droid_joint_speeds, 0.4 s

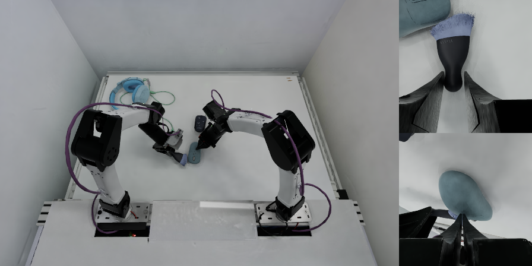R joints 36 114 72 -29 -20 77, 272 17 47, 3 44 -90, -58 -72 -38, 0. L joints -18 109 65 -57 42 103, 247 134 43, -34 -60 -72, -89 45 5, 25. Camera -110 13 856, 49 0 -87, 0 -100 0

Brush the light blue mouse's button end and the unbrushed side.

[0.00, -0.12, 0.10, 0.02, -0.15, 0.02, 1.00, 0.07, -0.11, 0.20, -0.37, -0.02, 0.10, 1.00]
